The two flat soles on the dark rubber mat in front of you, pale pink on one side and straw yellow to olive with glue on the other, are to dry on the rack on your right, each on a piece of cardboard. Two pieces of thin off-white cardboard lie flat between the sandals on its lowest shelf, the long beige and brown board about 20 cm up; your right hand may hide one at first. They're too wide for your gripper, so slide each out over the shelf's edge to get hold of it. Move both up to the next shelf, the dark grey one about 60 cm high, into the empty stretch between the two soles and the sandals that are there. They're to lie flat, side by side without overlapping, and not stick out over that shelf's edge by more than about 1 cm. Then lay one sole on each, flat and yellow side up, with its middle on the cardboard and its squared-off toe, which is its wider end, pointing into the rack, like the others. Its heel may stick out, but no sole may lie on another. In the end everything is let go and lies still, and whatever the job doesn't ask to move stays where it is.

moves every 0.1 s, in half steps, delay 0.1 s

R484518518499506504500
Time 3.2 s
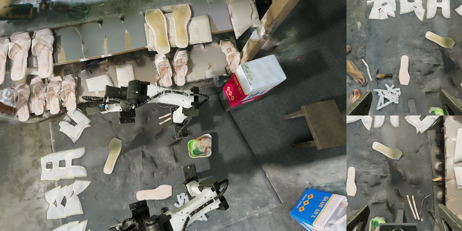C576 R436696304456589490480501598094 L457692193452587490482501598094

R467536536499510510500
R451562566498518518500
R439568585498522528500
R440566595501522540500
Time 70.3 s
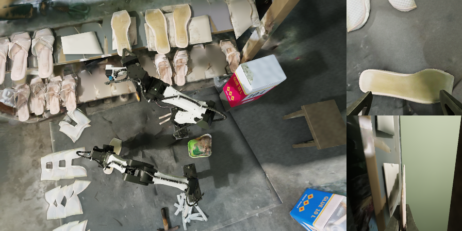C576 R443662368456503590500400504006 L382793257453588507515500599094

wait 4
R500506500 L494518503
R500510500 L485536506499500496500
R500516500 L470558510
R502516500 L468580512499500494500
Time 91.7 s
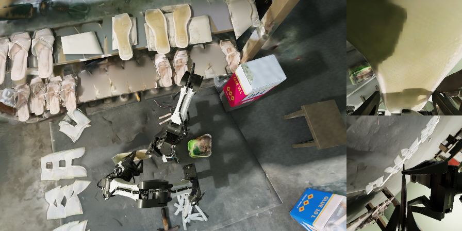C576 R459744259424552462491433427007 L448748257531557576459436565072

R502502502504500501495
R500502502504500501506
R500502502504500501490 L500500500500500500523
R499500504502500500494 L500500500500500500523
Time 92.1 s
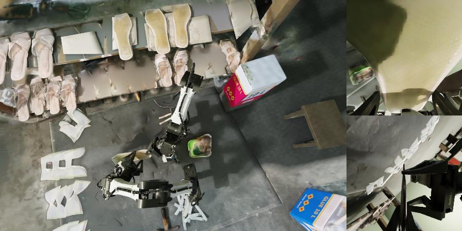C576 R459744259424552462490433427007 L448748257531557576459436565073

L500500500498500500521
L500500500
hold
hold
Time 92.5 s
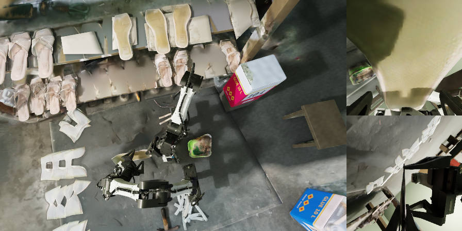C576 R459744259424553462491434425006 L448748257531557576459436565093

L497500494
R502498502 L492496487500500502500
R511498511 L480486469499500504500
R522500521 L468476452499498506500
R526490534496504501495 L458472420497492508500
R529484544494510503495 L459480398498486504500
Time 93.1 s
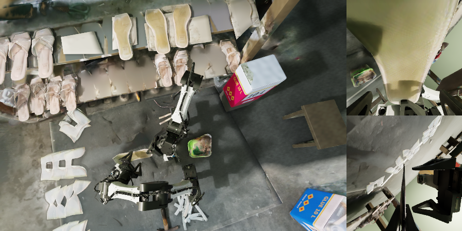C576 R462743261425553460493434425006 L442743251524558578462432563093

R504458549489524507495 L470494383497478496500
R480434546487536510495 L479506382497474492500
R443388537476552515495 L491518408500480488500
R420346524465560522495 L496522433500486488500
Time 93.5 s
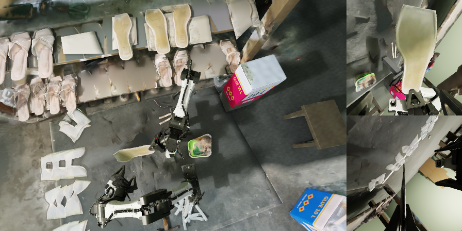C576 R462736265420549464488430430006 L437739232509560580454431556094

R402328526458568527495 L498522466500494488500
R397326531456568531495 L502522486500500488500
R398322540453568534495 L502522496502502488500
R398314543449568540495 L502522496502504488500
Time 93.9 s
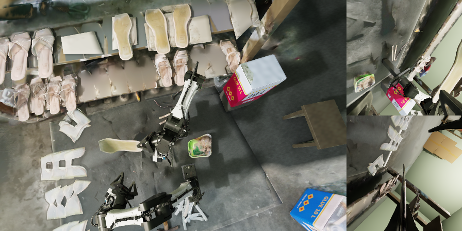C576 R447714269408537486476420445006 L437739228506560580452431555094

R400308554446570544495 L501522496502504488500
R403310562446572546495 L500524498502504488500
R410316577448572548495 L502522498499502490500
R418316590447574552495 L504512499499502494500
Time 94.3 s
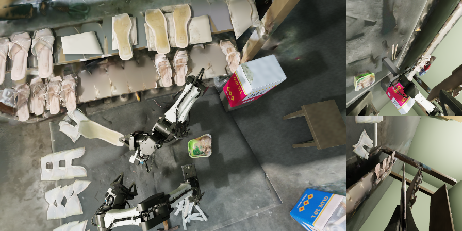C576 R431691276403522514475409468006 L437742228509559580450433555094

R424326605451574552495 L502502498
R427336612453574553495
R428362626460572547495
R429382634466570542495
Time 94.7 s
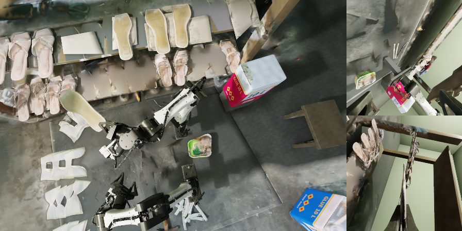C576 R416669292412508546486401490006 L437742228510559580450434556094

R429412646476564533495
R429434650483558526495
R436452657487552521495
R441462660492548519495
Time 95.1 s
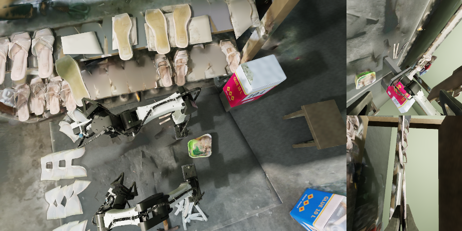C576 R403661318432505573492400499006 L437742228510559580450434556094

R452472659494542515495
R458478654494536515495
R465488635494526515495
R469498617496516516495
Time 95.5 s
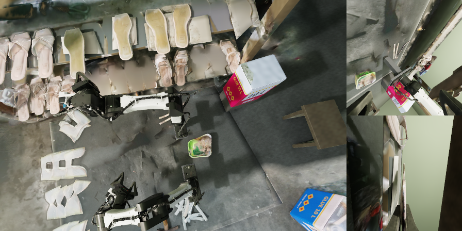C576 R397660345454505588492400502006 L437742228510559580450434556094

R472510581496506516495
R471510557498500518495
R474506529497496520495
R478508513497494520495
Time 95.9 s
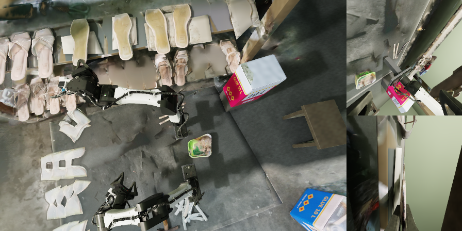C576 R395664357458506591492400503006 L437742228510559580450434556094

R483514508498494516495
R485516504498496514495
R489508505498496516495
R491504505498496514495
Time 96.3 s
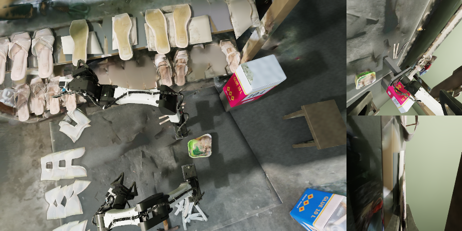C576 R394667357457505590494400503006 L437742228510559580450434556094

R494502503498496512495
R494502503498498512495
R494500503499498510495
R494500503499496510495
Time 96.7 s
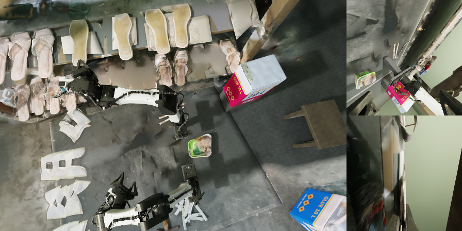C576 R393667358457505590495400503006 L437742228510559580450434556094

R496500503499496508495
R496500503499496508495
R496500501497498506495
hold
